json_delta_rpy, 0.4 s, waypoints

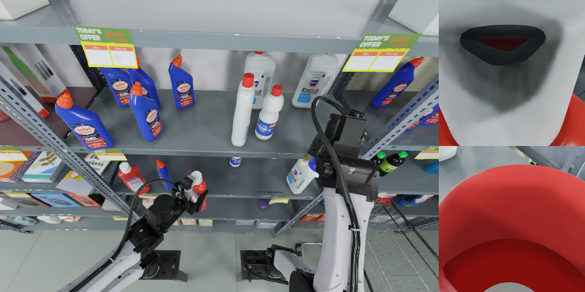R 268 -361 485, 64 -56 -52, -63 -78 6, 59. L 240 60 263, 80 -54 -25, -56 -83 -2, 76. Camera -70 -11 898, 63 -2 -78, 0 -100 2

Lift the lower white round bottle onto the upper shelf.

{"right": {"position": {"x": -6.5, "y": 1.5, "z": 20.5}, "rotation": {"roll": -1.1, "pitch": -3.9, "yaw": 0.1}, "grip": 0.21}, "left": {"position": {"x": 0.7, "y": 0.1, "z": 12.8}, "rotation": {"roll": -1.4, "pitch": -2.0, "yaw": 0.2}, "grip": 0.39}}
